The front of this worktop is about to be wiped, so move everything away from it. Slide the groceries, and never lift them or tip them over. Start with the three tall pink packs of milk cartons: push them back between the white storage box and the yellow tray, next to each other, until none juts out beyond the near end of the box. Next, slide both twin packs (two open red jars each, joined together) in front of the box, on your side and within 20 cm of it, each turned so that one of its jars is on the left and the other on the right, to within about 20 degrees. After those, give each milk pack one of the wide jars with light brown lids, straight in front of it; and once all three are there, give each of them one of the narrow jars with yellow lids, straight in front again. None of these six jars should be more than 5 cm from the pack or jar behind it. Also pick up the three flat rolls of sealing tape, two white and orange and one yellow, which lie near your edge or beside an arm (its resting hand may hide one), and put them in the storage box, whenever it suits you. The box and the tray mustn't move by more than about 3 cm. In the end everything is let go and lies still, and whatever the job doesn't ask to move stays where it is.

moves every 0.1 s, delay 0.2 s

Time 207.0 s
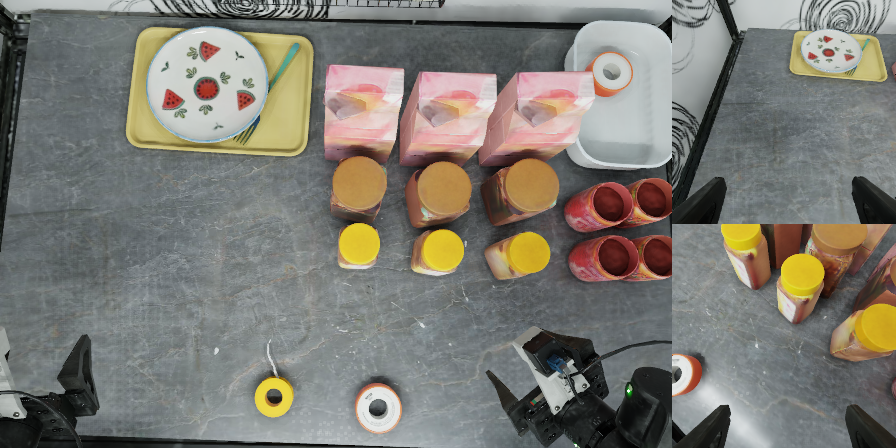C581 R562678240460575552580500561085 L420658247494562578600500508090

R485508467494498498500
R487509471494500498500
R486512472494501497500
R477514465494497496500
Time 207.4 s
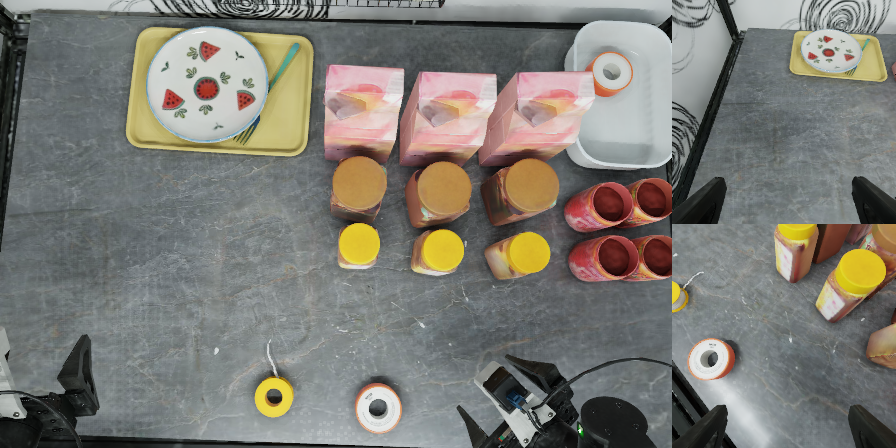C581 R552680231456577546572501569088 L420658247494562578600500508090

R487509475496501497500
R490510482497504496500
R488512484498504496500
R478515479499499496500
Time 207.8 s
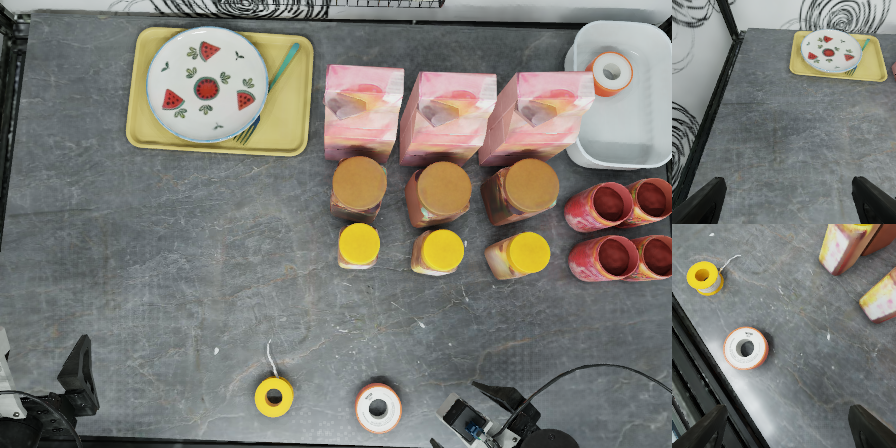C581 R543683221453580537564503577088 L420658247494562578600500508090

R486510488500502498500
R486512497501504498500
R484511502502503499500
R480514500502499499500
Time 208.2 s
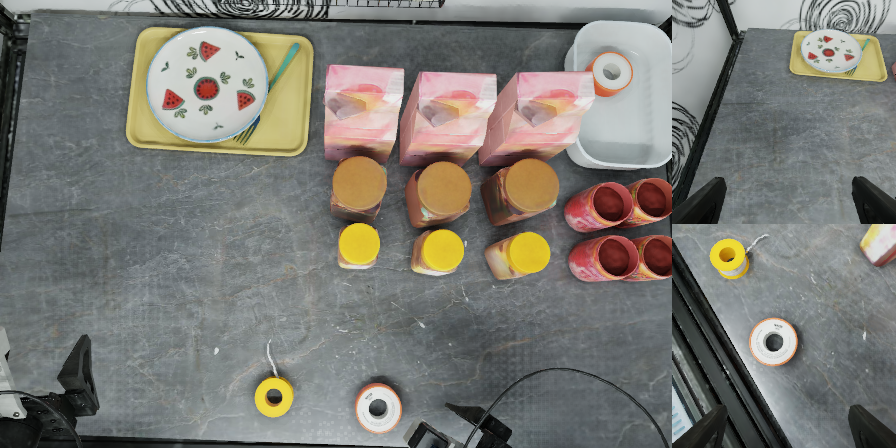C581 R535688213454584530558503582088 L420658247494562578600500508090

R481512500502498499500
R485506502
R487503504503500502500
R491503505503500502500
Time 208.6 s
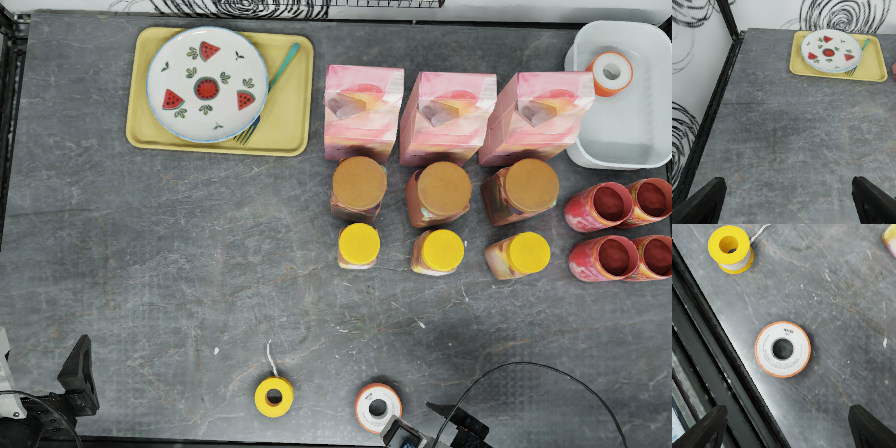C581 R530694212456586527555502583088 L420658247494562578600500508090

R494504506
R496505506502499501500
R496504505
R496504504502498500500
